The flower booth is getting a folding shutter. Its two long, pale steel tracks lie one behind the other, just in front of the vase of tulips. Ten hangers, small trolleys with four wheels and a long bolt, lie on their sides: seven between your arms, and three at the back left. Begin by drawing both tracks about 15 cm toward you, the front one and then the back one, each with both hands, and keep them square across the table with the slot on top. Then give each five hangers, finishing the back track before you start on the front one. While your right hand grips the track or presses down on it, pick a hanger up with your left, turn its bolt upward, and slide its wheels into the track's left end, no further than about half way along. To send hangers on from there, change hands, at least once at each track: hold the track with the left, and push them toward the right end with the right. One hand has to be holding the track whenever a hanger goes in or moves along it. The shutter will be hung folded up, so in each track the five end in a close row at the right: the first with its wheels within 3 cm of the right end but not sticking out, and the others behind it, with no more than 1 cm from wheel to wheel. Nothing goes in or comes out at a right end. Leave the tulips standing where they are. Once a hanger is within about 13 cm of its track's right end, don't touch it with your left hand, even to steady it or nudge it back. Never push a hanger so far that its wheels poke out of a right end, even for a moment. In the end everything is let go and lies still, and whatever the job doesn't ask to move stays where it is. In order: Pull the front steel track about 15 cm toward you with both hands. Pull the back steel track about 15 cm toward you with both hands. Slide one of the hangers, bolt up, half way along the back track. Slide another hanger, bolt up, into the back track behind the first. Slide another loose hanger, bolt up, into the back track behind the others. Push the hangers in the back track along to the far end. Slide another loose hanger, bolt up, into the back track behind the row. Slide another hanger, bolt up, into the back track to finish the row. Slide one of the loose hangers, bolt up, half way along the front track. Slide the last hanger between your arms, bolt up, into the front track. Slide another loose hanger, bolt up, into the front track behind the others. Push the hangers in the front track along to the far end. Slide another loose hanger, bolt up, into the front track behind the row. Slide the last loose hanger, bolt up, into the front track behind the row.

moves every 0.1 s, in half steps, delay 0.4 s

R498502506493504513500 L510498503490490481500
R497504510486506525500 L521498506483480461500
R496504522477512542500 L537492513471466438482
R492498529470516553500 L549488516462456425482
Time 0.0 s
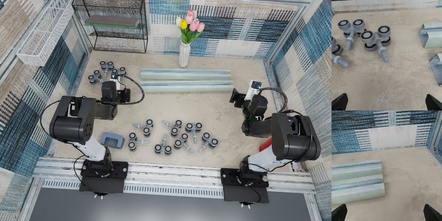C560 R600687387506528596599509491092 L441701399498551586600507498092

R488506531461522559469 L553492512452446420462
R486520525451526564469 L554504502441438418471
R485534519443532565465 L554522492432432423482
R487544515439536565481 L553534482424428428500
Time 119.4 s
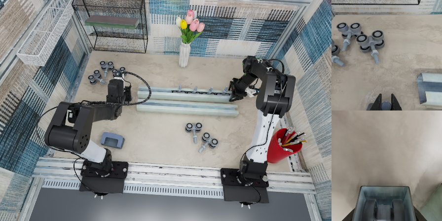C560 R591712396471596504494502400055 L447694398496550587600504502011

R500512496 L503488508
R500512496 L502496502
R500512496
R500512496 L500504498
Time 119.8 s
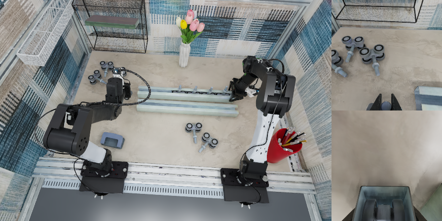C560 R591712396471596504494502400055 L448688400496542591600502503011

R500512496 L500504498
R500512496 L500504498
R500512496 L500504498
R500512496 L500504498
R500512496 L500504498
R500512496 L500504498
R500512496 L500504498
R500512496 L500504498
R500512496 L500504498
R500512496 L502502506508500499490
R500512496 L505500516518500499490
R500512496 L506510520524500498490
R500512496 L507528517524500500490
R500512496 L505538514522500500490
R500512496 L505530514524498500490
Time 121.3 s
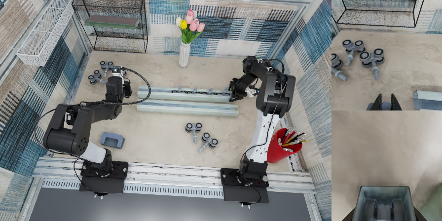C560 R591712396471596504494502400055 L448686401496539592600501503011

R500512496 L503516516530498500490
R500512496 L505510516532498501490
R500512496 L503512512530498502490
R500512496 L503516508528498502490
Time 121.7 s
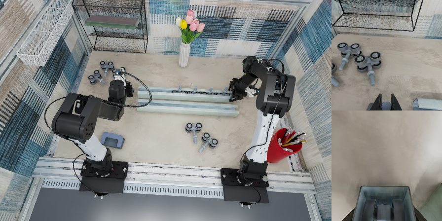C560 R591712396471596504494502400055 L449690404497533594600499503011

R500512496 L510514501520498502490
R500512496 L518512497512496503490
R500512496 L528512494
R500512496 L532512494
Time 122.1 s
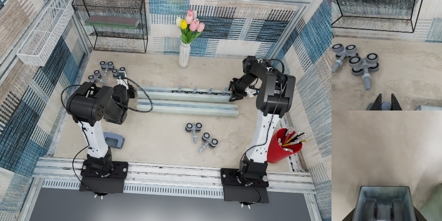C560 R591712396471596504494502400055 L450697408497523597600498503011

R500512496 L528512496
R500512496 L524512498
R500512496 L525512506498498500490
R500512496 L527514510498500500490
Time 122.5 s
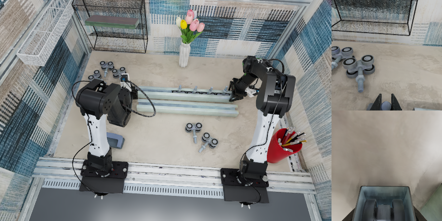C560 R591712396471596504494502400055 L454698408497517598600499504011

R500512496 L516520505496488500490
R500512496 L508516499498476500490
R500512496 L511516493498468498490
R500512496 L513516489500466498490
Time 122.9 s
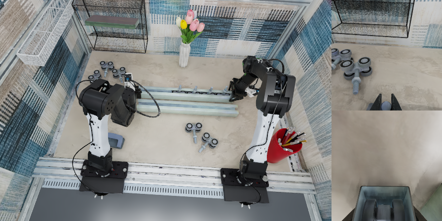C560 R591712396471596504494502400055 L458697409494516599600500506011

R500512496 L519518490498472498490
R500512496 L521518492498480498490
R500512496 L522518494498486500490
R500512496 L526518494498492500490
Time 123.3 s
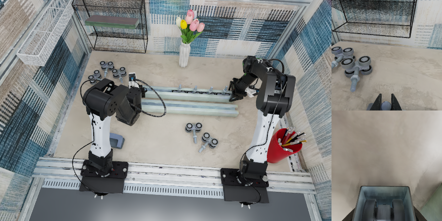C560 R591712396471596504494502400055 L461697409484516597599501516011

R500512496 L536514493
R500512496 L543510491498500500490
R500512496 L543506489498504500490
R500512496 L539504487
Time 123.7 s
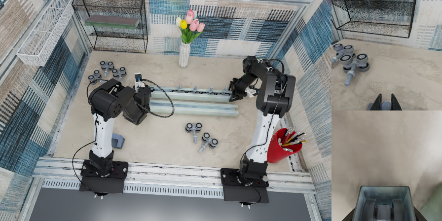C560 R591712396471596504493502400055 L466697409477516596597501523011

R500512496 L523504490
R500512496 L511504493
R500512496 L504504494
R500512496 L502504496
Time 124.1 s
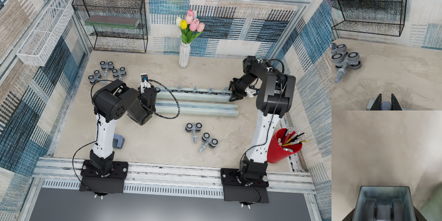C560 R591712396471595504493502400055 L474697408479517596598501521011

R500512496 L502504496
R500512496 L502504496
R500512496 L502504496
R500512496 L502504496
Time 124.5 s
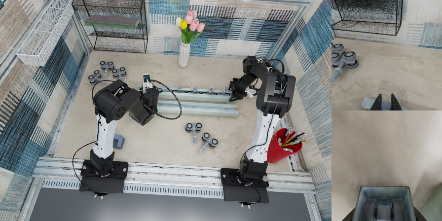C560 R591712396471595504494502400055 L476697407480517596598501520011

R500512496 L500504498
R500512496
R500512496
R500512496
R500512496
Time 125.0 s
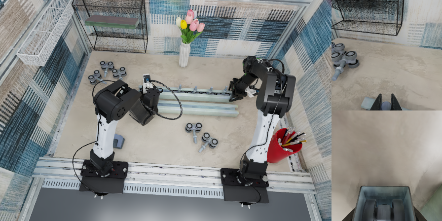C560 R591712396470595504494502400055 L476697407478517596598501522011

R500512496 L498504500
R500512496 L520500498500502498490
R500512496 L542496499502504496490
R500512496 L576496496
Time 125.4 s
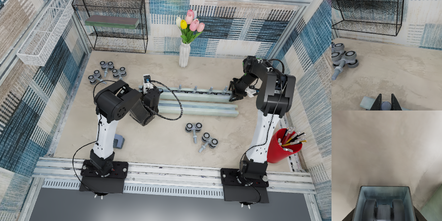C560 R591712396470595504494502400055 L476697407478516596598500522011

R500512496 L600496496
R500512496 L604496496
R500512496 L596496496
R500512496 L566498499498494502490
R500512496 L542498501496492502490
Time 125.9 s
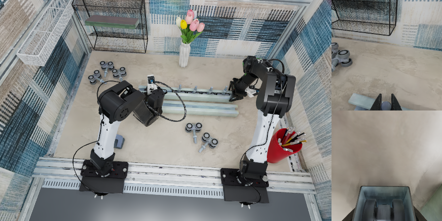C560 R591712396470595504494502400055 L484697406481516597598499520011

R500512496 L516500501496492504490
R500512496 L510500501496498504490
R500512496 L510500501
R500512496 L510502501
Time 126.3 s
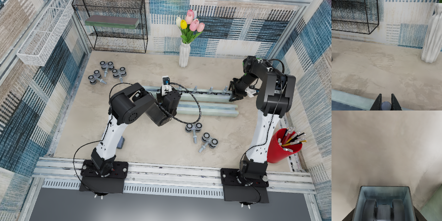C560 R591712396470595504494502400055 L500697405482515597598499519011

R500512496 L510502501
R500512496 L510500501
R500512496 L510502501
R500512496 L510502501
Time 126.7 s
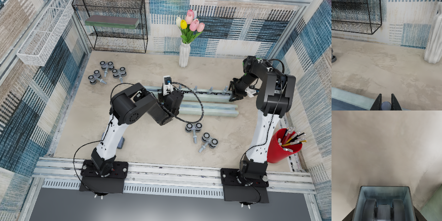C560 R591712396470595504494502400055 L500697405479515596598500522011

R500512496 L508502501
R500512496 L508502501
R500512496 L508502499
R500512496 L506500500
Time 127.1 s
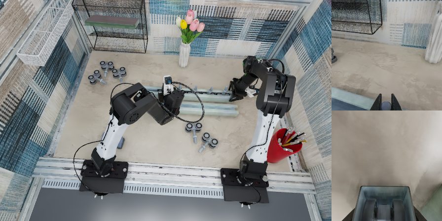C560 R591712396470595504494502400055 L500697405478516596597501522011

R500512496 L506500500500502498514
R500512496 L506500500500502498511
R500510496498500498514 L505488490500502498524
R500508496 L492492477494498506514
R500492498498500496515 L497480456488506523509
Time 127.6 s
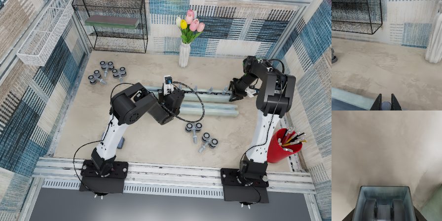C560 R591712396470595504494502400055 L500697406477516596597502523011

R500472500500500498505 L499470438481512538500
R500438502 L506486423469532571500
R500408504 L510514419458548604500
R500392502 L505552415452564634506
